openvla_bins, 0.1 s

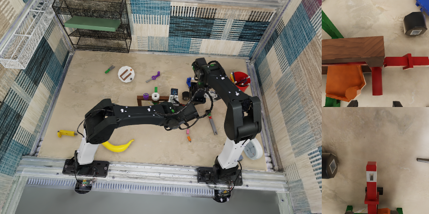R 154 -30 973, -19 44 88, -2 89 -46, 33. L 52 16 947, 2 -23 97, 100 7 -1, 33. Camera 946, 2 -49 -87

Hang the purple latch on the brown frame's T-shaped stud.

128 128 128 128 128 128 97 128 128 128 128 128 128 94
